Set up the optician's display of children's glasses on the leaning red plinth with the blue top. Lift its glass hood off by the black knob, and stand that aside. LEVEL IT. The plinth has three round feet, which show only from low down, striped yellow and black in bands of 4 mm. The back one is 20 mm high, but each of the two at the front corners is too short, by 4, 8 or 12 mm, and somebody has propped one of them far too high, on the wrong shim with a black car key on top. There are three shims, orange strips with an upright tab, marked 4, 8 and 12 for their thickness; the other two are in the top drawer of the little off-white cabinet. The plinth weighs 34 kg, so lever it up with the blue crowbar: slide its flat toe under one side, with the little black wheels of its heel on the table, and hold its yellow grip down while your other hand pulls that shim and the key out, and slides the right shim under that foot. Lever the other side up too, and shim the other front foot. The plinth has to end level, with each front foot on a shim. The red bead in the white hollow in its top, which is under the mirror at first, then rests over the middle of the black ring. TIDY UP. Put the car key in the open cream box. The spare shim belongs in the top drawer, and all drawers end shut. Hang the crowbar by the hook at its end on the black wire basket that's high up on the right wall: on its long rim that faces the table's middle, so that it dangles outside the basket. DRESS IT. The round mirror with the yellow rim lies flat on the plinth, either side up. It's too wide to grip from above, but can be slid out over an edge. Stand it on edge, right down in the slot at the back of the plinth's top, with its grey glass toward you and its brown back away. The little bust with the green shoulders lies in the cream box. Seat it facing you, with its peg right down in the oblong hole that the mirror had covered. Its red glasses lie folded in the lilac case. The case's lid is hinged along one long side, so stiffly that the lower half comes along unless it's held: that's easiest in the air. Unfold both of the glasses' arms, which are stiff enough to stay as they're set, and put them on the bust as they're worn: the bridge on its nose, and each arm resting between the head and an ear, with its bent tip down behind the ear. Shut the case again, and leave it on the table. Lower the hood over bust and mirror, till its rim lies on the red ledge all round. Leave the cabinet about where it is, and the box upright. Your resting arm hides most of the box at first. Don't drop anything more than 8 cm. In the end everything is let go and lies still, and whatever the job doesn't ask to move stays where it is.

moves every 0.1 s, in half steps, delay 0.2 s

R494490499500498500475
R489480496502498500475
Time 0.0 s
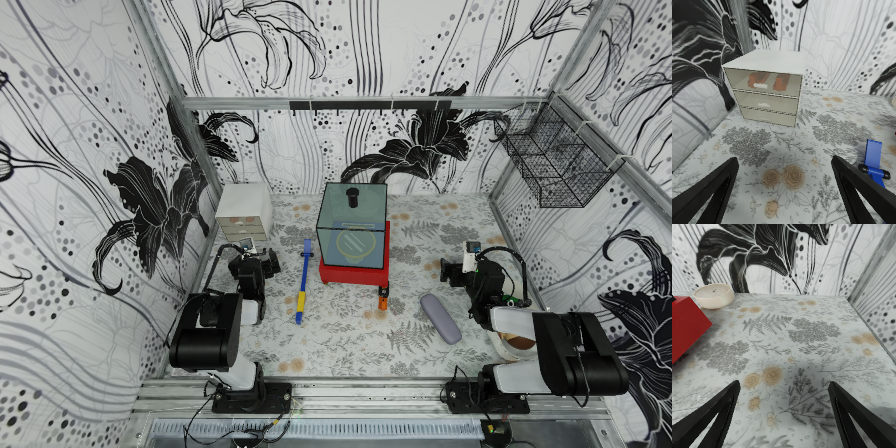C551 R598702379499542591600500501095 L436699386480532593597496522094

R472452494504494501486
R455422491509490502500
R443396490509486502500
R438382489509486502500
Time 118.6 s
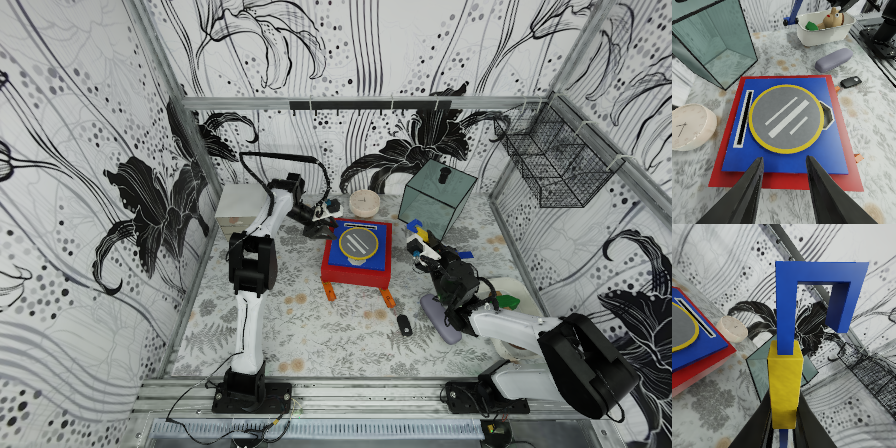C551 R569667380490497599570429505018 L503687394577563491488501401042

R561452528508512535490 L496506499
R577444535508514539490 L498504500
R561452526509512531490
R558456524509510531490
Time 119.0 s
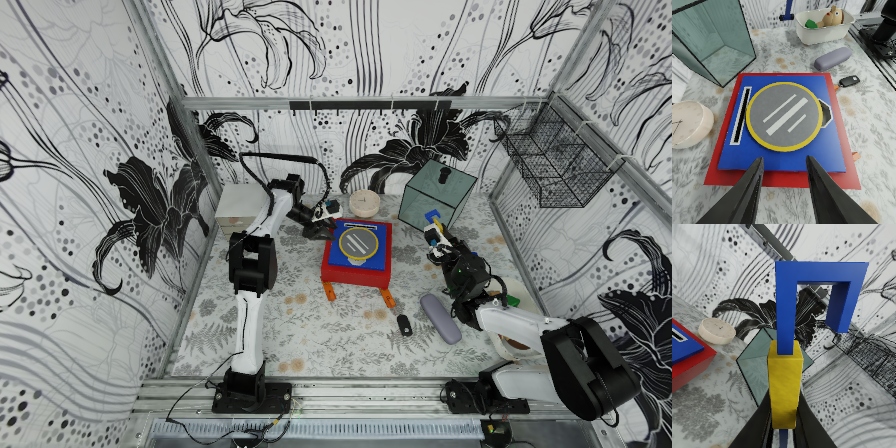C551 R577665384496496600578437501018 L502688394576564490488500401042

R563458527507512533490
R577452535508514537490
R561458528507512531490
R557466529505510532490
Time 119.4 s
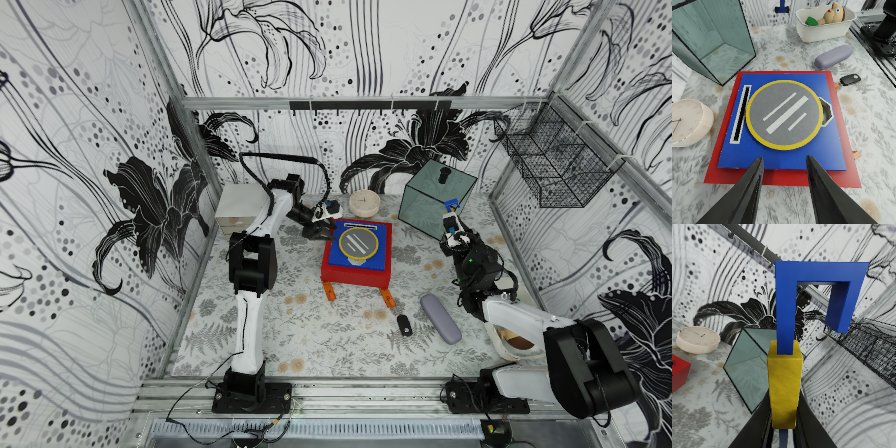C551 R589660389506494600586450492018 L502688394575565491488500401042

R562474532501512533490
R578470539502514536490
R563472527504512530490
R561474528504512530490
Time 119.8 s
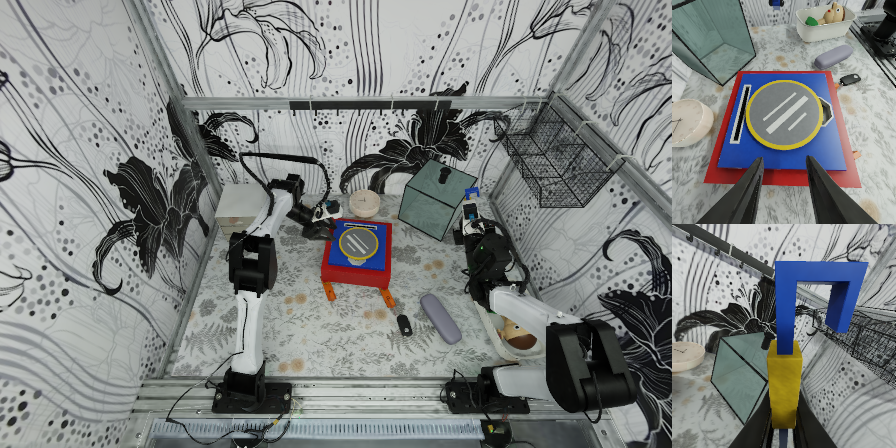C551 R597656393512494599591461487018 L502688394575565491488500401042

R564474529503512532490
R578468539504514536490
R565470527504514530490
R564474523505514534490
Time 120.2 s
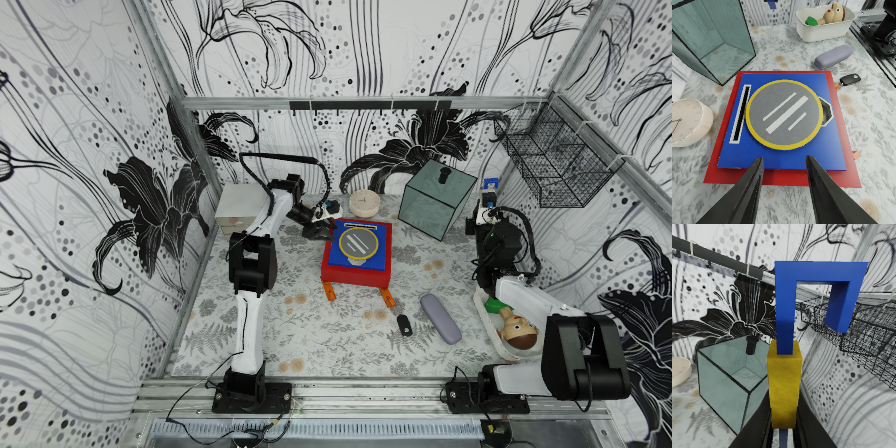C551 R608652398521496598595475479018 L502688394575565491488500401042

R569480524503516540490
R564482523504514536490
R568484512504510528490
R562492503502502518490
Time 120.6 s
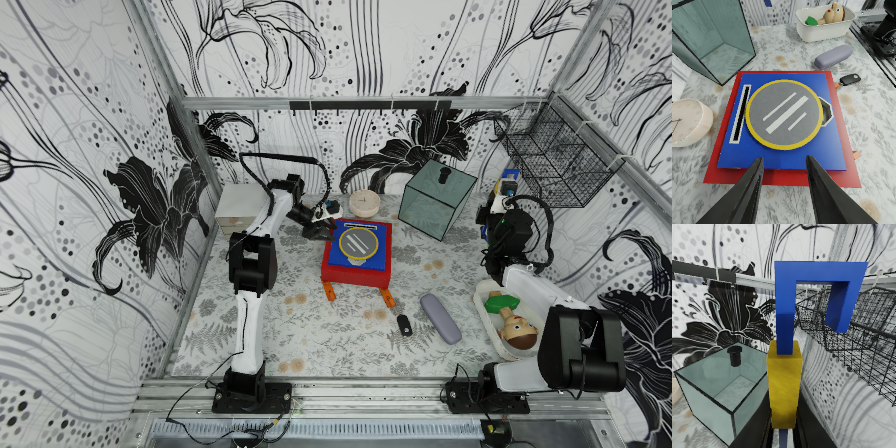C551 R616649402527498596596488473018 L502688394575565491488500401042

R562496501501498512490
R558490504504496507490
R534486505505494505490
R516484507505496505490
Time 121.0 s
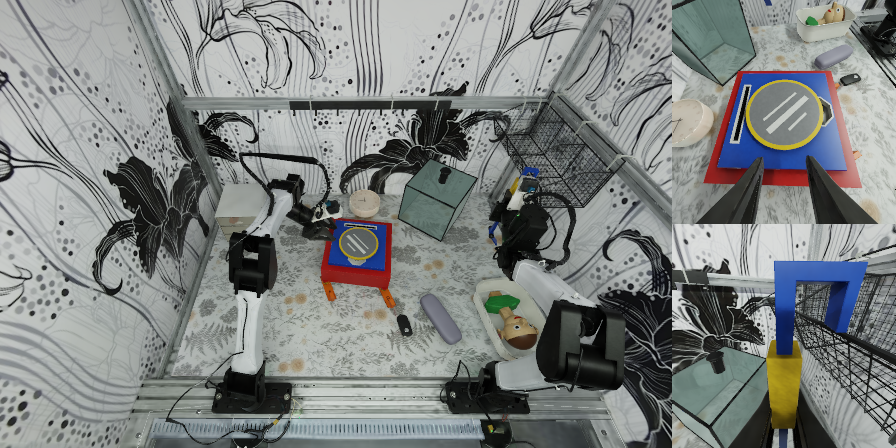C551 R628649402531502595595498469018 L502688394575565491488500401042

R503482505505496503490
R505478505507500503490
R509490504506502501490
R513500503505502497490
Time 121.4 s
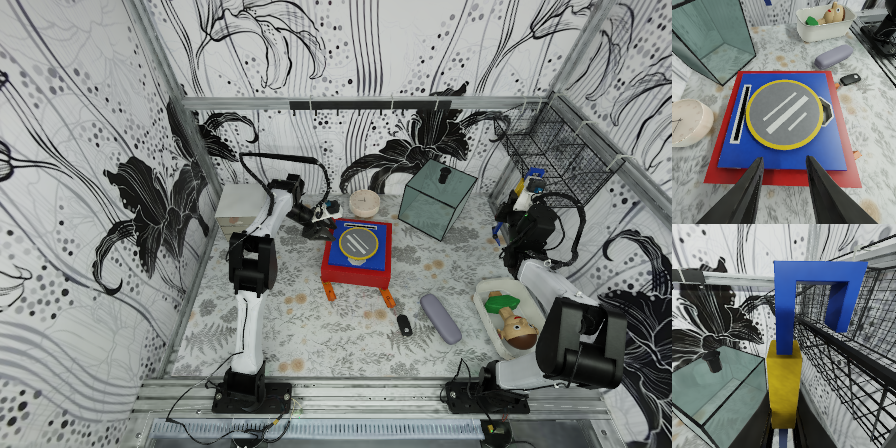C551 R631650403529503596596499471018 L502688394575565491488500401042

R513508503505502495490
R512512499507502492490
R514512497507502492490
R513516495504502491490
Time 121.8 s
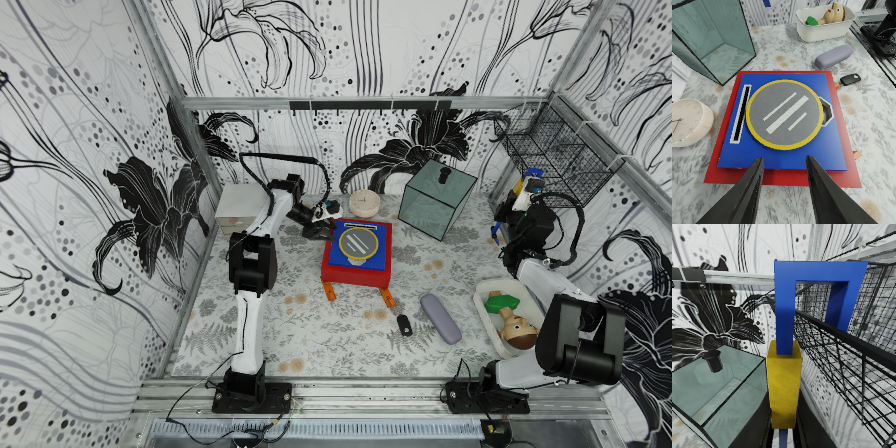C551 R631651404528502596596499472018 L502688394575565491488500401042

R513514495504502491490
R513512495504500491490
R513514495504498489490
R513516495503496487490
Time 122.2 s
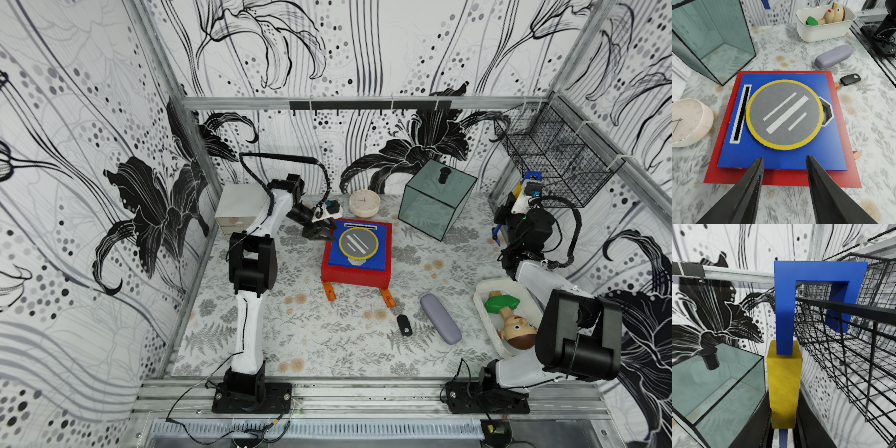C551 R632653404527501596596496473018 L502688394575565491488500401042

R509512496501498487490
R507512494500500492490
R505512495
R505512495
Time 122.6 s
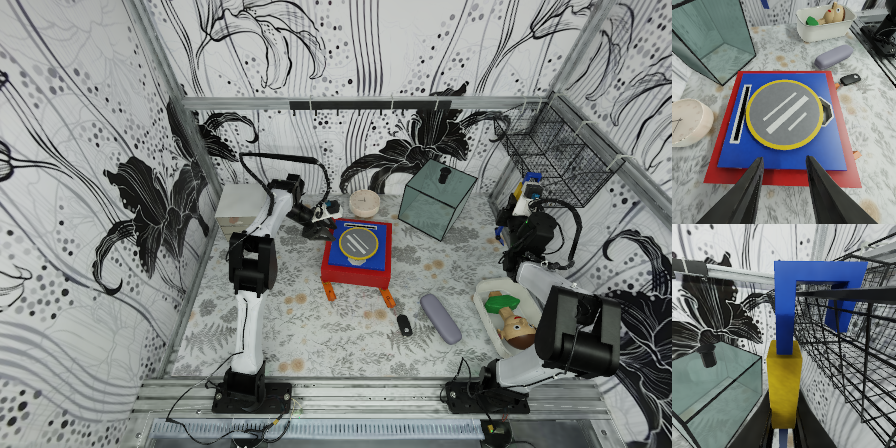C551 R633654404525498597596493475018 L502688394575565491488500401042

R505512495
R505512495
R505512497
R504512499
